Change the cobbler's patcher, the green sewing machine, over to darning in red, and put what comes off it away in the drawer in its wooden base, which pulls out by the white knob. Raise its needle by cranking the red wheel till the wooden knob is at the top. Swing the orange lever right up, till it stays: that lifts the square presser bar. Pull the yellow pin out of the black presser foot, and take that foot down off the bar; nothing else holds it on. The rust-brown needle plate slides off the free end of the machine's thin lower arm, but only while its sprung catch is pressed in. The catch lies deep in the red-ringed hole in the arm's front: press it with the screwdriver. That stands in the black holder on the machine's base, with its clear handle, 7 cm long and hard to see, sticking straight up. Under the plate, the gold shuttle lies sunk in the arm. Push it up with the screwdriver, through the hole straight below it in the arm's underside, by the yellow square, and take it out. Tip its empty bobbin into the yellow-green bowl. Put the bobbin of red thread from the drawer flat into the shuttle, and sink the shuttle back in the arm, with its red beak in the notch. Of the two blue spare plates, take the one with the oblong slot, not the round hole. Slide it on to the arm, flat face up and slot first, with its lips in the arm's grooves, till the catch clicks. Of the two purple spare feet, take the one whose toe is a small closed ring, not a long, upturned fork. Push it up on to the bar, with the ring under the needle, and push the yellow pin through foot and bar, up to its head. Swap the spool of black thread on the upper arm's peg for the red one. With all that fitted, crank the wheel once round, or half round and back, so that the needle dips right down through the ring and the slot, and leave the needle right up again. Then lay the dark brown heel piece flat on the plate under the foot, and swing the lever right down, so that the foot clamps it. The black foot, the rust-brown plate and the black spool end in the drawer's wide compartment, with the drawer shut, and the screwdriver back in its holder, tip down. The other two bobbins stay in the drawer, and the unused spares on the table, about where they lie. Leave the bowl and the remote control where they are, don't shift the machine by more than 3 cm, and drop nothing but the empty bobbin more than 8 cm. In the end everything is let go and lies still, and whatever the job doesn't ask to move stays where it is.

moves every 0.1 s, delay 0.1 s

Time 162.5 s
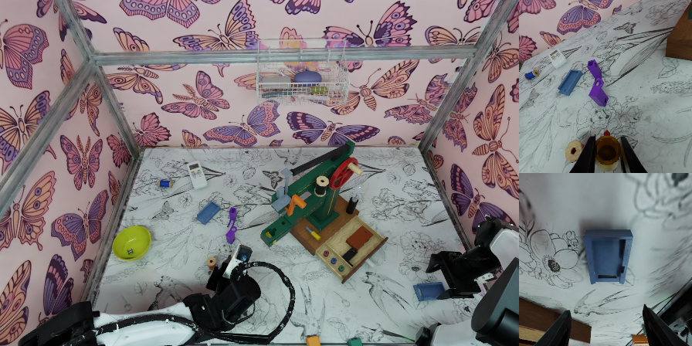C551 R613707320474597498507500400064 L479697336504542590592535480023

L551487501503516487490
L551483502504515486490
L549480503504514485490
L547479504504512486490
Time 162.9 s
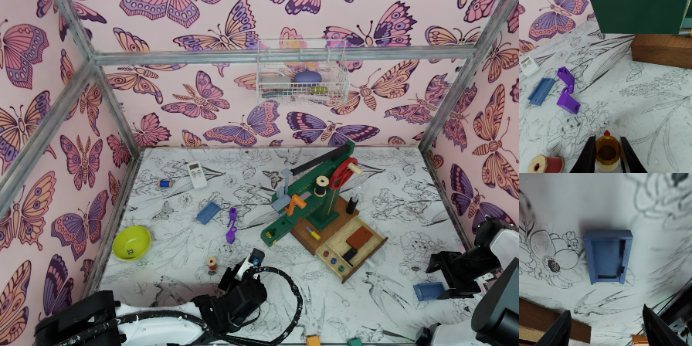C551 R613707320474597498507500400064 L489700335517544588590530468023

L538477505505509487490
L535477504505508488490
L531478504505508489490
L531480504504508490490
